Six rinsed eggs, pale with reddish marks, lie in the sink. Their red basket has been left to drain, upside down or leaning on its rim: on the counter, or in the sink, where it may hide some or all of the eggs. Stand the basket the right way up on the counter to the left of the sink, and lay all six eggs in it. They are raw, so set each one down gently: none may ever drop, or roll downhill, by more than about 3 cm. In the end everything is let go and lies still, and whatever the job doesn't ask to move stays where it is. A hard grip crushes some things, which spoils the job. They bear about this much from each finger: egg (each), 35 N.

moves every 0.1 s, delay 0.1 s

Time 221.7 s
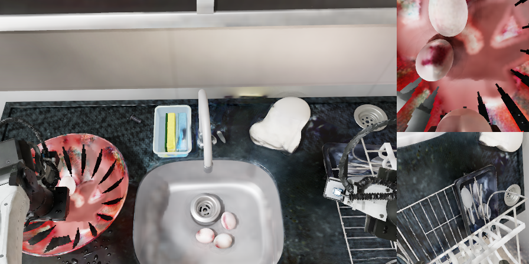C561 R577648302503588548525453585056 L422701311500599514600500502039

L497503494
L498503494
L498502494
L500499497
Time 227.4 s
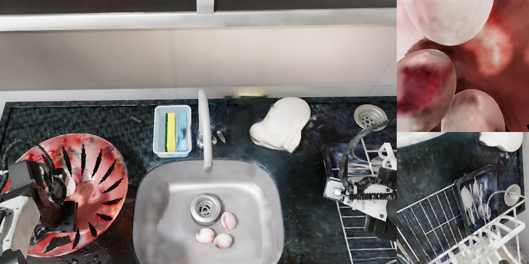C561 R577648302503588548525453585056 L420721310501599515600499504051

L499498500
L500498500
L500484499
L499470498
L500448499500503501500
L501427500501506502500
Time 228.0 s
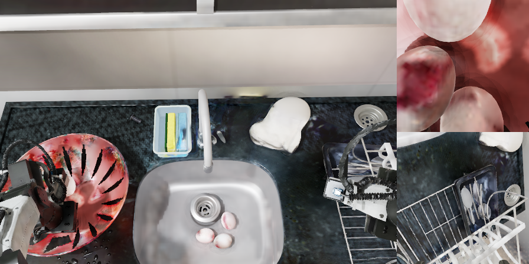C561 R577648302503588548525453585056 L421720309502599513600498503051

L508411503505511504500
L508429499505509504500
L517432492503512504500
L529437487501515503500
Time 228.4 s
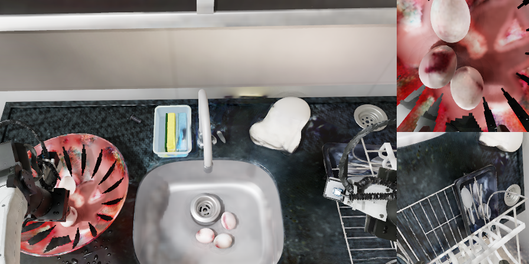C561 R577648302503588548525453585056 L421701312500599516600500496051

L539429487503519504500
L550427484505521505500
L556431479506521505500
L553448476505518504500
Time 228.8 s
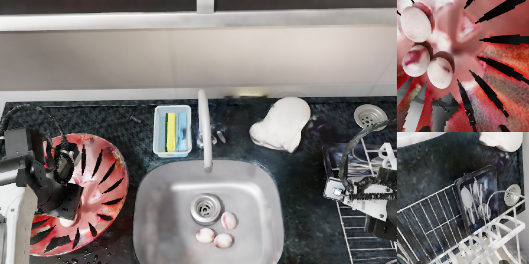C561 R577648302503588548525453585056 L434686310501599517597503476051

L546463476504515504500
L540471478503513504500
L526477483503508503500
L526483483504507503506
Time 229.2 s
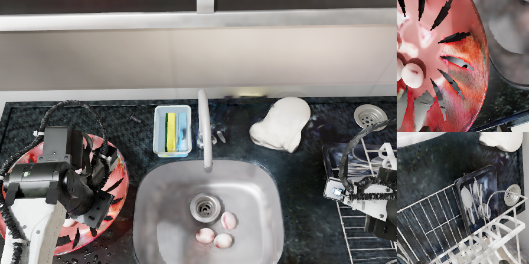C561 R577648302503588548525453585056 L451678306503598518590506456051

L529487482505507503506
L537491480505509503500
L528490484505506502500
L525495488506504501500
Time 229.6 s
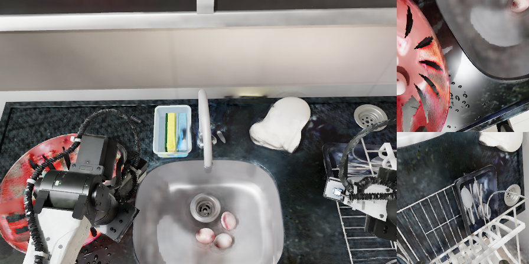C561 R577648302503588548525453585056 L460678302502599517584507446057

L525500490506505501500
L532505488507507502500
L526499495509505500500
L524501500510504499500
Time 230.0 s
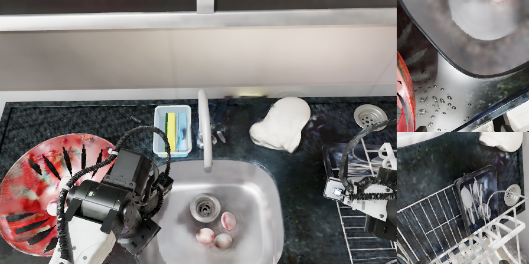C561 R577648302503588548525453585056 L470683296501599513577507436057

L525504503510505499500
L530511501510507499500
L526505502509505499500
L524508506509504498506
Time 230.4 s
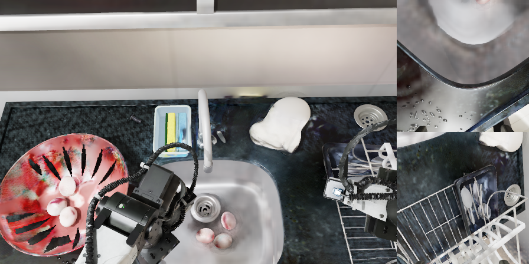C561 R577648302503588548525453585056 L479689293501599513569509428057

L525512510509504498506
L531522508507507499500
L525516508506505499500
L526515512507505498500
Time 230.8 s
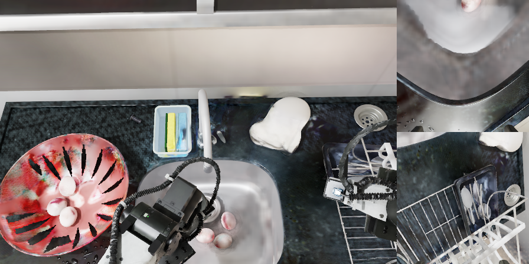C561 R577648302503588548525453585056 L487697291501599514561510421062

L528515514507505498500
L533522513507507498500
L526517511506505498500
L525516514506506498500
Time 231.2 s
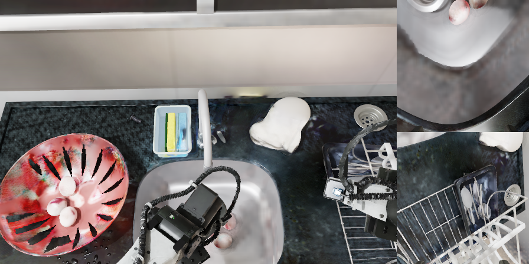C561 R577648302503588548525453585056 L495706292501599513554511416062

L528516518507506497500
L534522518506509498500
L529514516506507497500
L529513519507508496500
